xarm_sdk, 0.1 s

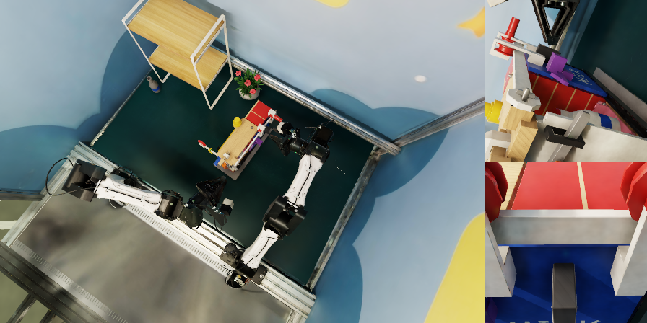R 503 -132 157, 6 94 -34, 100 -6 0, 29. L 233 -67 181, 95 -23 -21, -29 -40 -87, 17. Camera 183 -180 1007, 18 11 -98, 53 -84 1
right.set_servo_cartesian([503.1, -131.9, 156.6, -179.8, -70.0, 86.2])
right.set_gripper_position(272)
left.set_servo_cartesian([232.9, -66.6, 181.2, -103.9, -26.7, -97.1])
left.set_gripper_position(158)

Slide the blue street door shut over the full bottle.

right.set_servo_cartesian([507.1, -110.1, 154.0, -185.0, -70.6, 90.6])
right.set_gripper_position(266)
left.set_servo_cartesian([233.0, -66.5, 181.3, -103.9, -26.7, -97.0])
left.set_gripper_position(157)
